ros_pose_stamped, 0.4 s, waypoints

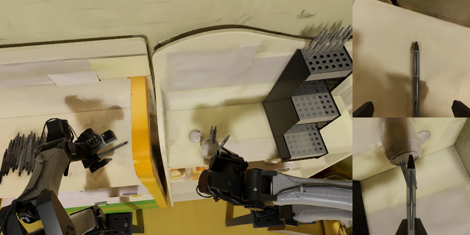R 187 -100 155, 81 3 -58, 17 94 30, 9. L 257 302 53, 34 -41 -85, -89 -42 -16, 92. Camera -37 50 876, 44 -2 -90, -7 -100 -1
right_pose: {position: {x: 0.1869, y: -0.1000, z: 0.1554}, orientation: {x: 0.148, y: 0.876, z: 0.094, w: 0.449}}
right_gripper: {position: 0.0094}
left_pose: {position: {x: 0.2567, y: 0.3021, z: 0.0528}, orientation: {x: 0.798, y: -0.535, z: 0.267, w: 0.077}}
left_gripper: {position: 0.0915}

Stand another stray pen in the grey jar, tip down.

right_pose: {position: {x: 0.2084, y: -0.0979, z: 0.1537}, orientation: {x: 0.160, y: 0.867, z: 0.051, w: 0.470}}
right_gripper: {position: 0.0000}
left_pose: {position: {x: 0.2566, y: 0.3020, z: 0.0529}, orientation: {x: 0.798, y: -0.535, z: 0.267, w: 0.077}}
left_gripper: {position: 0.0920}
